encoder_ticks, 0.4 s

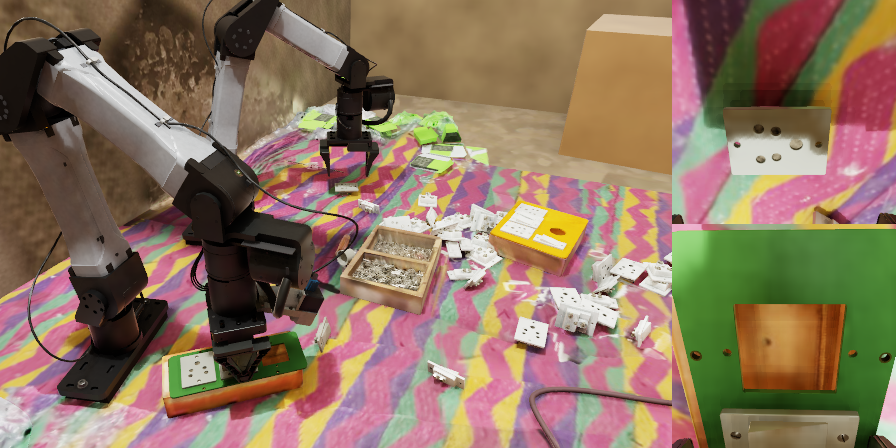R joints -8 80 44 -56 -1 -34, 198 -226 56, -3 3 -100, 44 -90 -4, 78. L joints 33 104 72 -59 0 -67, 268 377 67, -1 -1 -100, 98 17 -1, 87. Camera 404 -706 542, -13 86 -49, 99 15 0
1952,2958,2552,1408,2034,1657,78,2428,3230,2869,1379,2047,1291,87

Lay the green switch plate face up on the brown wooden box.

1948,2934,2625,1300,2031,1652,79,2459,3256,2861,1410,2046,1323,87
